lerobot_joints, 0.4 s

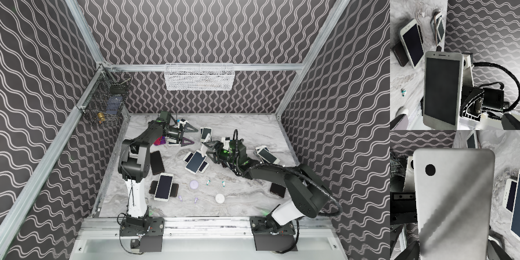R joints 36 90 41 31 -19 87, 335 -5 172, 55 78 -30, -23 -20 -95, 65. L joints -12 117 89 -38 78 -33, 394 62 198, -8 -97 -22, 13 -22 97, 89. Camera -116 61 900, 62 -1 -78, -1 -100 0
{"right_j1.pos": 35.9, "right_j2.pos": 89.9, "right_j3.pos": 41.1, "right_j4.pos": 30.5, "right_j5.pos": -19.2, "right_j6.pos": 87.5, "right_grip.pos": 72, "left_j1.pos": -12.0, "left_j2.pos": 116.9, "left_j3.pos": 89.0, "left_j4.pos": -37.9, "left_j5.pos": 77.7, "left_j6.pos": -32.7, "left_grip.pos": 99}

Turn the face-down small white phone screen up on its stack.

{"right_j1.pos": 34.7, "right_j2.pos": 93.5, "right_j3.pos": 33.4, "right_j4.pos": 63.3, "right_j5.pos": -21.0, "right_j6.pos": 99.1, "right_grip.pos": 27, "left_j1.pos": -12.3, "left_j2.pos": 115.4, "left_j3.pos": 89.9, "left_j4.pos": -38.3, "left_j5.pos": 80.2, "left_j6.pos": -33.4, "left_grip.pos": 100}
